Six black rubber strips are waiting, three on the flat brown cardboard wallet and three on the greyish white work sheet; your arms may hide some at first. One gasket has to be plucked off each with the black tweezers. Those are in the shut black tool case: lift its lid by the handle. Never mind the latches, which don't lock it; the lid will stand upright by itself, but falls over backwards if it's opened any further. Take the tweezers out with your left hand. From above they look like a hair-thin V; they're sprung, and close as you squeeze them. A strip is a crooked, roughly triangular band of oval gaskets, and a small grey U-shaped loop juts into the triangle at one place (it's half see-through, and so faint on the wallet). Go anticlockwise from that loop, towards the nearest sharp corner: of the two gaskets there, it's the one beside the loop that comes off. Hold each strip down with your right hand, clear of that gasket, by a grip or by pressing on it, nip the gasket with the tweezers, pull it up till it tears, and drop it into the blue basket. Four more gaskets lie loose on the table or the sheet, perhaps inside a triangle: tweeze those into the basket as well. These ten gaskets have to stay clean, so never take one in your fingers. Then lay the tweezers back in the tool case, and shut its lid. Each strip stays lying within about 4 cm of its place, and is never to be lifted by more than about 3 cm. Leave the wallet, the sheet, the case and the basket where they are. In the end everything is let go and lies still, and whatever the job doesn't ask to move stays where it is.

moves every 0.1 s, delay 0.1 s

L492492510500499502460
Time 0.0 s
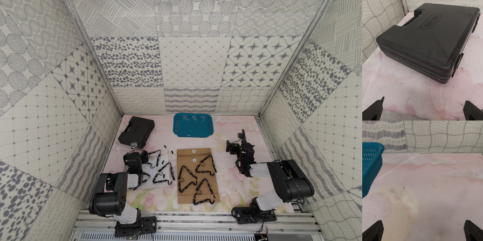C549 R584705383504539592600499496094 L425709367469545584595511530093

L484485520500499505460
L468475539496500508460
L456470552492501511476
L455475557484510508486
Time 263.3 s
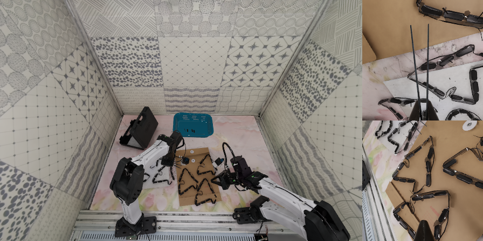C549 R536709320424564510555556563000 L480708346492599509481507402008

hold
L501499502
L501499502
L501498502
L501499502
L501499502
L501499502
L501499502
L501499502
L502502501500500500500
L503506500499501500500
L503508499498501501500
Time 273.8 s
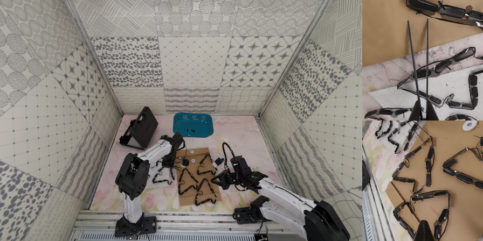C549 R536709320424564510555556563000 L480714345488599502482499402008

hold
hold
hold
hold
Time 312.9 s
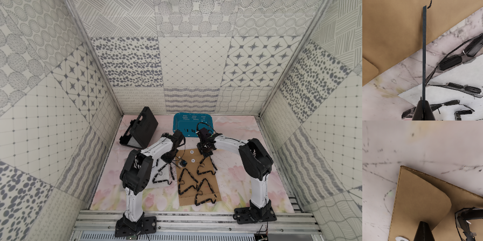C549 R532727374482596520539526412000 L478717355483598512449502414002

R502504497 L498498499
R502504497 L498498499
R502504497 L498499499
R502504497 L499499499
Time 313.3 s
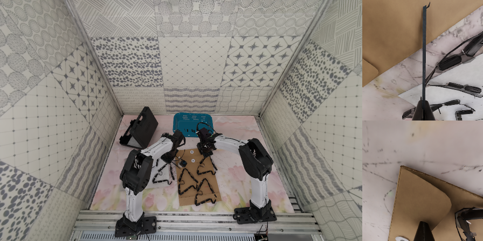C549 R532727374482596520539526412000 L478717355483598512448502414002

R502504497 L499499499
R502504497 L499498499
R502504497
R502504497
R502504497
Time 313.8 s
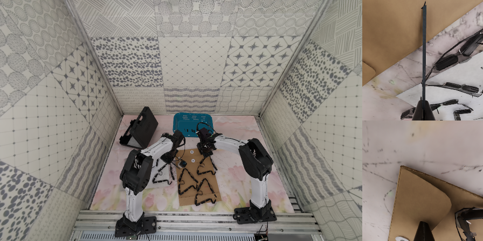C549 R532727374482596520539526412000 L478717354482598510448499414002

R502504497 L501499504
R502504497 L502499504
R502504497 L502499504
R502504497 L503484507506500497500
R502504497 L504469509510500494500
R502504497 L509448509514499489500
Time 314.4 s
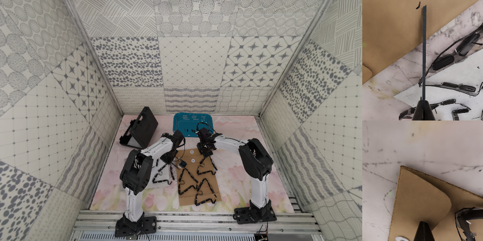C549 R532727374482596520539526412000 L478716353482598510448500414002

R502504497 L514428509518498484500
R503504497 L519414510517493477500
R504504497 L523408511514488471500
R506504497 L514411517511482469500
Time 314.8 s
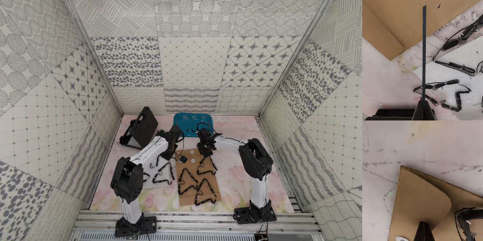C549 R532727374482596520539526412000 L482695357498596526453522415002

R508504497 L501415519509478470500
R508504496 L483427524507474473500
R509504495 L474434528507472475500
R510504496 L463445532507470478500
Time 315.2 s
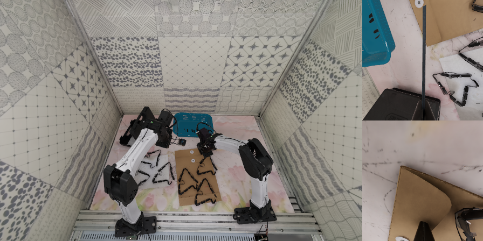C549 R532727374481596521539527412000 L477673366513592536482538409002

R510504496 L456453536507468481500
R510504496 L448465537506468483500
R510504496498499498500 L443473538505467485500
R510504496497500498500 L438481536505467487500
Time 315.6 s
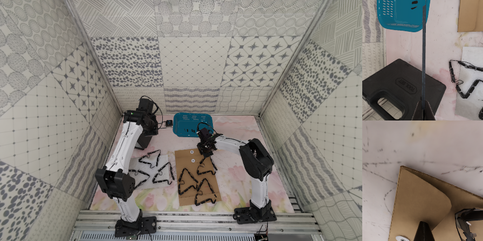C549 R532727374480596521539527412000 L458661379511587547519545413002

R510504496497500498500 L435483535506467488500
R510504496497500498500 L432490531505468489500
R510504496498500497500 L430496530505467490500
R510504496498500497500 L430506527503467491500
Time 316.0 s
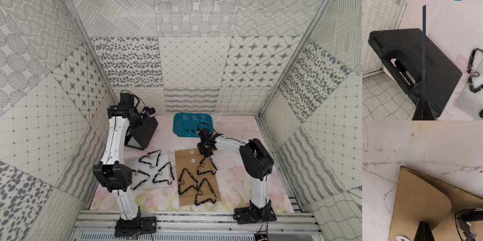C549 R532727374480596520539527412000 L434659389500586551552544426002

R510504496498500497500 L431513525502468491500
R510504496498500497500 L433524523500468492500
R510504496498500497500 L434532521499468492500
R510504496498500497500 L445545518496469491500
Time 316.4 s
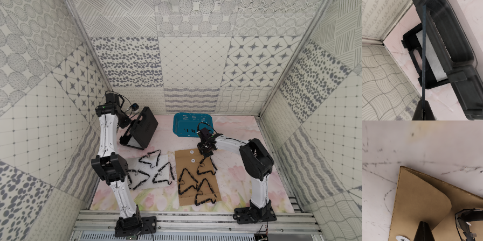C549 R532727374480596520539527412000 L412669396491589545576536445002

R510504496498500497500 L454553517494470490500
R510504496498500497500 L475561516492474488500
R510504496498500497500 L491565515491477488500
R510504496498500497500 L512566510489482487500
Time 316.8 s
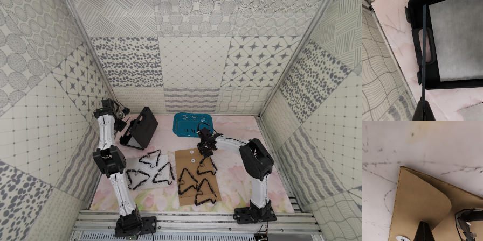C549 R532727374480596520539527412000 L401692400491595530591520463002

R510504496498500497500 L524563509488486488500
R510504496498500497500 L523554507490491490500
R510504496498500497500 L519547505492494492500
R510504496498500497500 L510534502495496495500
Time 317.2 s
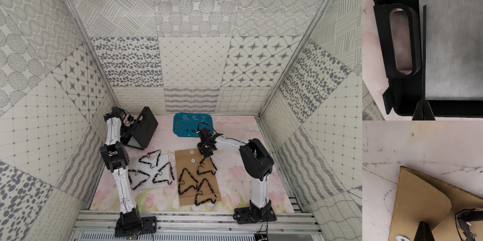C549 R532727374480596520539527412000 L406714400498599512595506470002

R510504496498500497500 L505523502497497496500
R510504496498500497500 L502516503499497497500
R510504496498500497500 L502514503499498497500
R510504496498500497500 L502508505501498498500
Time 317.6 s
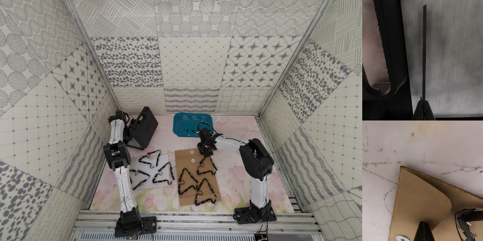C549 R532727374480596520539527412000 L407721399500600507596502471002

R510504496498500497500 L501502506502498498500
R510504496498500497500 L501502506502498498500
R510504496498500497500 L501502505502498498500
R510504496498500497500 L501502506502498498500
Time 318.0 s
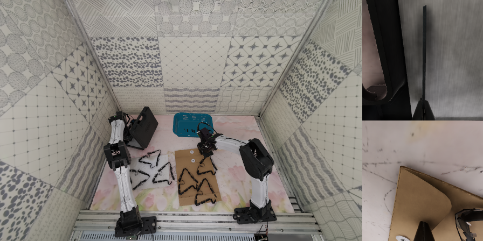C549 R532727374480596520539527412000 L407722399500600507596502471002

R510504496498500497500 L502502506502498498500
R510504496498500497500 L502502505502498498500
R510504496498500497500 L501502503
R510504496498500497500 L501502503
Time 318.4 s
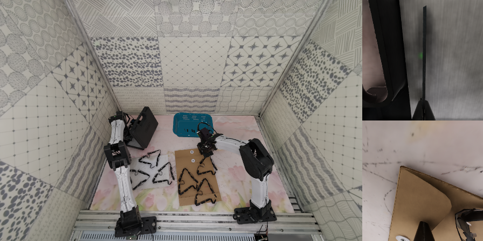C549 R532727374480596520539527412000 L408722400501600508596501472002

R510504496498500497500
R510504496498500497500
R510504496498500497500 L499502499
R510504496498500497500
R510504496498500497500
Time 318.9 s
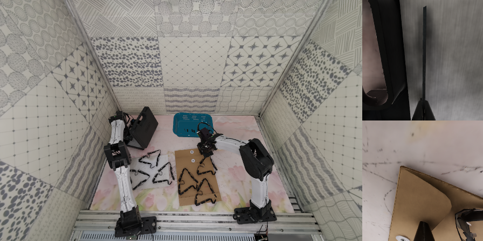C549 R532727374480596520539527412000 L408722400502600509596501473002

R511504496498500497500
R510504496498500497500
R510503496498500497500 L500502499
R510503496498500497500 L500504499
R510502496498500497500 L499504499
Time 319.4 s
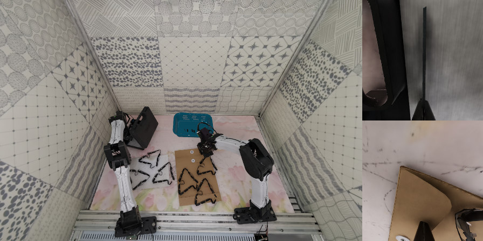C549 R532727374480596520539527412000 L408722400502600509596501473002

R510502496498500497500 L499504499
R510501496498500497500 L500504499499500500514
R510501496498500497500 L500504499499500500514
R510500496498500497500 L500501499499500501509
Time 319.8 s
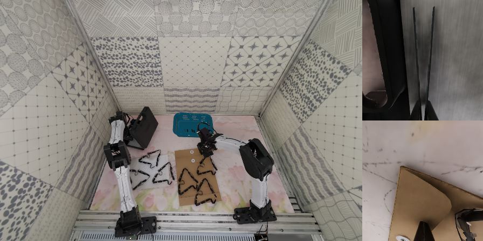C549 R532727374480596520539527412000 L408723400502600509596501473015

R510500496498500497500 L499496499
R510500496498500497500 L499492503503500500500
R510499496498500497500 L498491506506500499500
R510500496498500497500 L497490511513499497500
